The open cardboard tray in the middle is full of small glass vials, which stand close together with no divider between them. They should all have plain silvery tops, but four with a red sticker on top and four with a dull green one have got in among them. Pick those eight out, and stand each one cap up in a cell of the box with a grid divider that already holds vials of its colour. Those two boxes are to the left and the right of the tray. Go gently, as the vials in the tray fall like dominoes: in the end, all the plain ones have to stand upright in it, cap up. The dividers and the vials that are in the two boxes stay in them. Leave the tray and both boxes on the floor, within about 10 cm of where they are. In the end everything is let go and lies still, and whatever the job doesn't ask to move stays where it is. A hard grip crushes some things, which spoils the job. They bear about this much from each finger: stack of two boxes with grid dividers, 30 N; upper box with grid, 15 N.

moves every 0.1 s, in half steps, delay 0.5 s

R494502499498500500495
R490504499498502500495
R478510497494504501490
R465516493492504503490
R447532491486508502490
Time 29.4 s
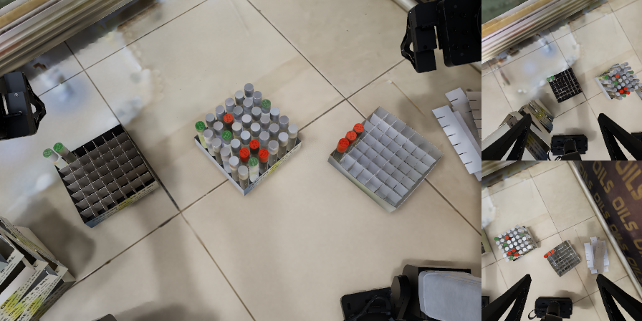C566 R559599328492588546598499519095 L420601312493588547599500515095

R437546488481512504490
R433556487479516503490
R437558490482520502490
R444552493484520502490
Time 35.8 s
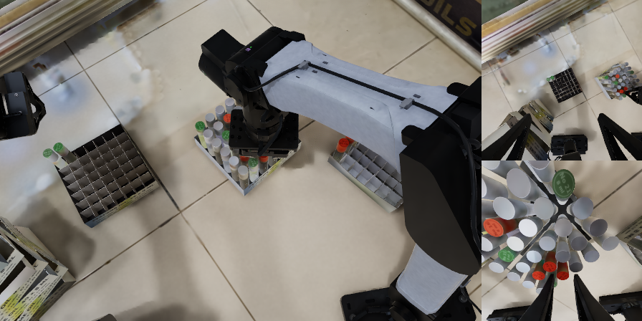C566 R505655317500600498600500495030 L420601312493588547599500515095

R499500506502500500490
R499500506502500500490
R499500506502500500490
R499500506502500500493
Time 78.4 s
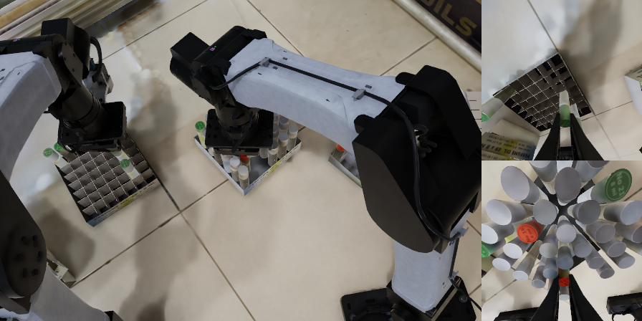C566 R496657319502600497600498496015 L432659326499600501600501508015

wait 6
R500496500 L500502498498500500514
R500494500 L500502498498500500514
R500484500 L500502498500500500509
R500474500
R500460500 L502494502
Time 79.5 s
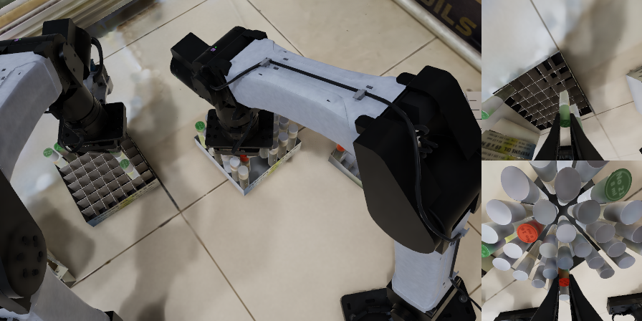C566 R496657319501600497600499496015 L432659326499600501600501508015

R496446503 L501486504
R491432509 L501470506
R491426509 L499454506
R493422507 L503444510
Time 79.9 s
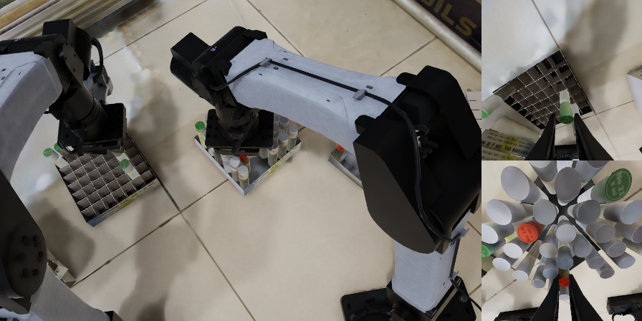C566 R496657318502600496600498496015 L432659325499600499600501508027

R496418503 L505440511
R498420502 L511452508
R500422500 L519462509504502501500
R508424497 L529474510506504499500
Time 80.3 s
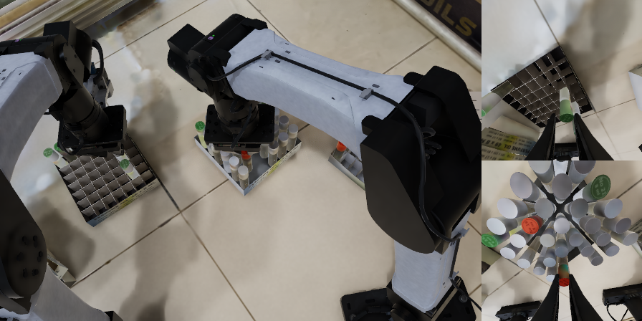C566 R496650318503600496600497496015 L432658324499600498600501508027

R515428494504500501500 L534478515506504499500
R531438492506498501500 L540480519508504499500
R543442492508498503500 L545480522510502499500
R562444492513498506500 L549482525510502499500
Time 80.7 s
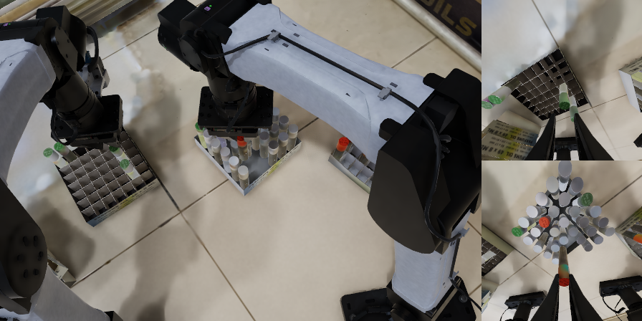C566 R495639319501600497600498496015 L433653325499600498600501507027

R578454490517496506500 L549484527510502497500
R590470494518494504500 L546484530510502497500
R585480501520492505500 L544486532510502497500
R563486510520492505500 L536490529508500497500
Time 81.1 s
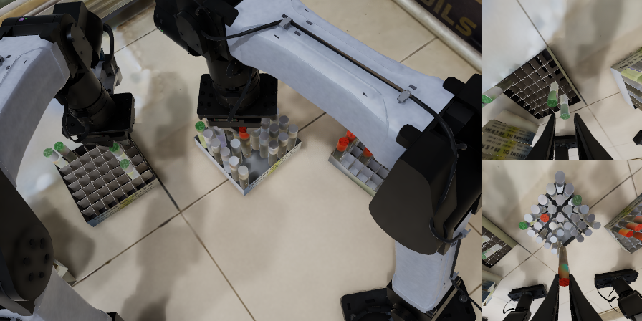C566 R498631317502600498600498496015 L439652326499600498600501504027

R561490512520492505500 L537492527508500497500
R563492512522490505500 L537490527508500497500
R561490512520492505500 L537490527510502497500
R565486511522490505500 L538488529510502497500
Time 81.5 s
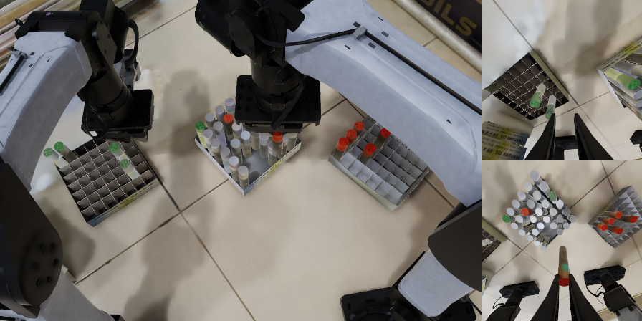C566 R513627313502600502600498496015 L447651328499600500600501500027

R565488513522490505500 L540490530510502497500
R561492512520490503500 L536490531510502497500
R565490513520488501500 L538490529510502497500
R567490513522486501500 L540490530508502497500
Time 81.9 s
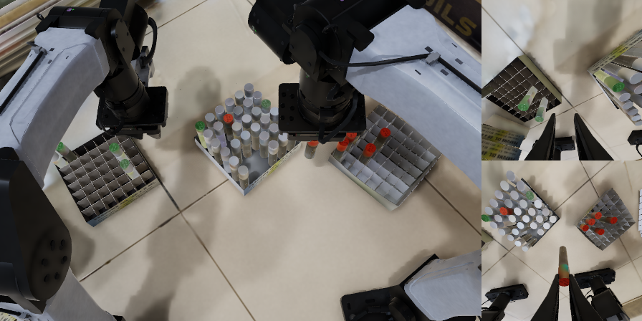C566 R526628311503600507600497497015 L452651329499600501600501499027

R561490514520488501500 L536488529510500497500
R559496514520488501500 L540490530510502497500
R558502516518486500500 L545490528508502497500
R556518516516486502500 L546490530510502497500
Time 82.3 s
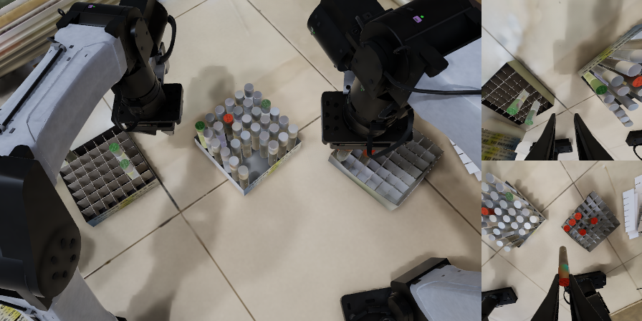C566 R537628309502599512600498498015 L457651331499600502600501496027

R544524518516486502500 L544490530508502497500
R523534523516484504500 L535492525508502497500
R508538529515486506500 L529492524508500497500
R498520532515488506500 L520492519506500499500
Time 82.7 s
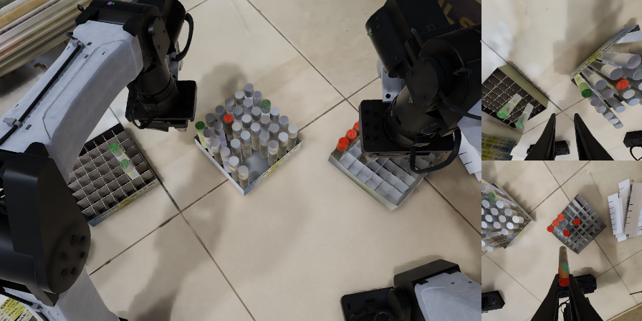C566 R550630307504598517600496499015 L463651333499600503600501494027

R493514535515490506500 L515496520
R491512537517492506500 L512500520504498499500
R492518533515496508500 L510502517
R492514529515496508500 L510504517502500500500
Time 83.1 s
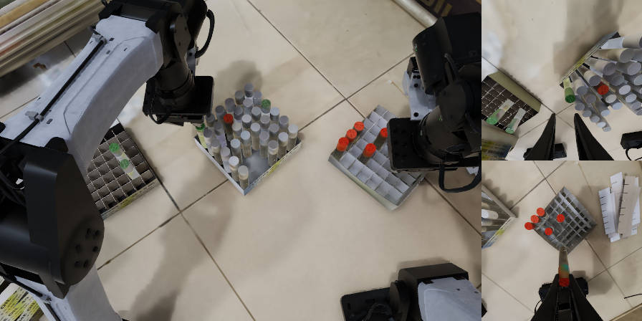C566 R558638305505598516600495501015 L469652335500600505600501492027

R492506531515498506500 L508502517
R490502531515498506500 L508500517
R490502531515498506500 L506500513504500499500
R492498529513498506500 L506500513
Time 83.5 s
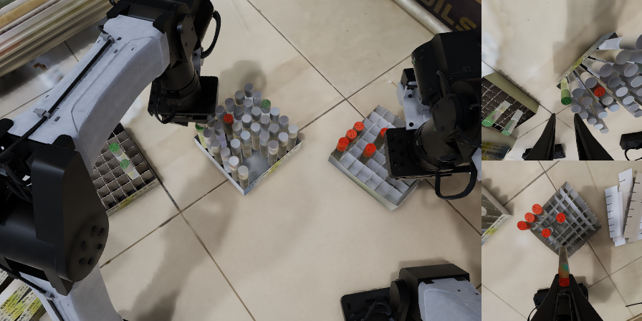C566 R558643305505599517600495504015 L470653335500600504600501492027

R492498529513498506500 L506504513502500500500
R492498529513498506500 L506508513
R490496527513498508500 L506506513
R491492525511498508500 L506500513
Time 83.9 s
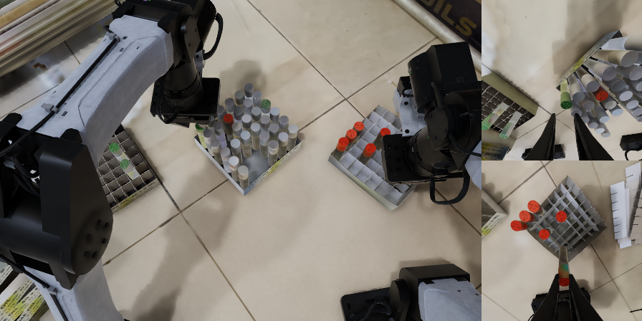C566 R558647306504598517600495504015 L470654335499600503600501492027

R490486527513498506500 L506494513
R490486527511498506500 L506494513
R493486525511498506500 L506494513
R493486525511498506500 L506494513
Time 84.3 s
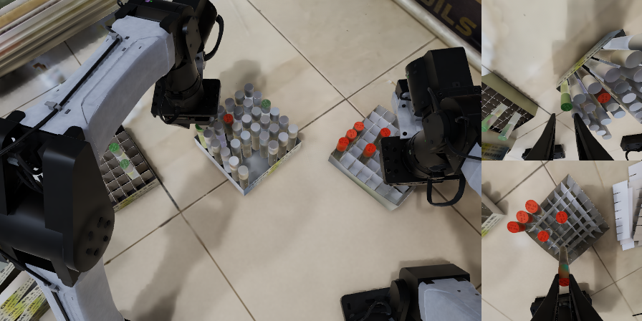C566 R558649306504598518600495504015 L470656335498600501600502492027

R493488521509498505500 L506494513
R494488517507498505500 L506494513
R496490514506498503500 L503496510
R499490510 L501500504
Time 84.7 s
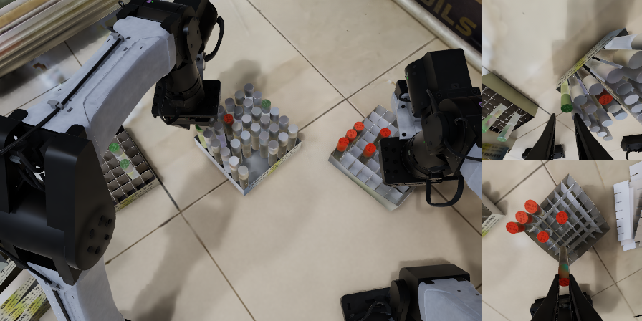C566 R558649306504598519600495504015 L470656335498600501600502492027

R499492506
R502496502
hold
hold
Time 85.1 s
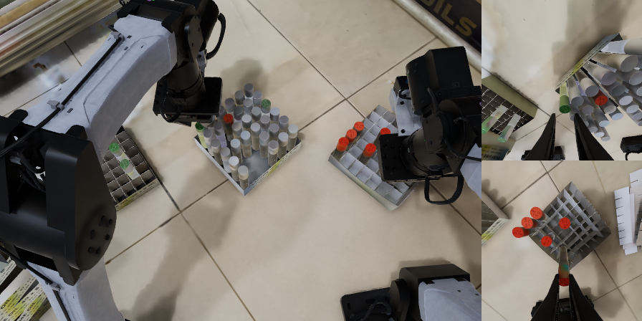C566 R557649308501598522600497505015 L471655337499600504600501492027

hold
hold
R500502498
R500504500 L500502498
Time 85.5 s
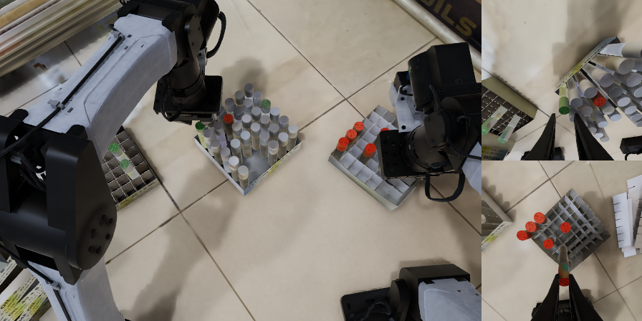C566 R557648309501597523600498505015 L471655337499600504600501492027

R498506500 L500504498
R500510500 L500506498498500500500
R499510496 L500508498
R499512494 L498508498
R498514488 L498508498496500501500
R496516483 L499508496
R497516479 L499508496
R497516479 L498504498
R496520483 L499506496496500499500
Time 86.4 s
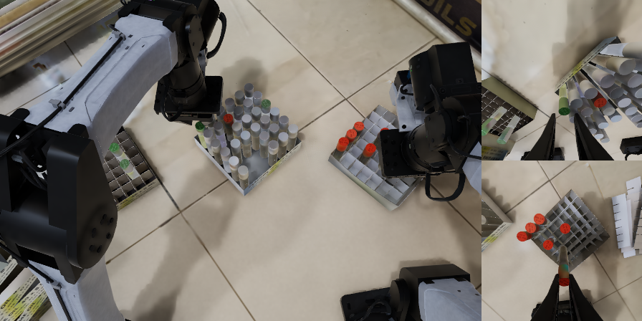C566 R557647310501597524600498505015 L471655337499600503600501492027

R498524486 L499508496
R499528492 L499510496
R500528498494502499500 L499510496496500501500
R502528502490502501500 L499510496
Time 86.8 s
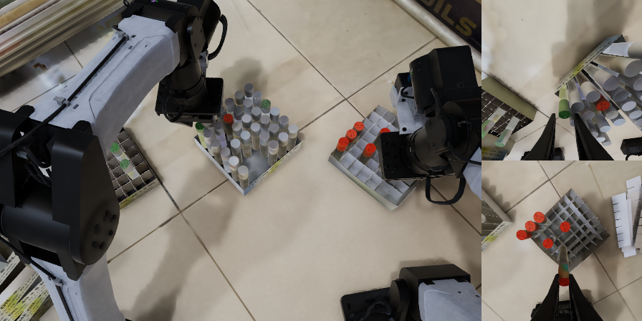C566 R557648309501597525600498505015 L471657337499600502600502492027

R501530504484502500500 L499510496
R501528506480502499500 L499510496496500501500
R501530506476502499500 L499508496
R501532506474502501500 L499508496
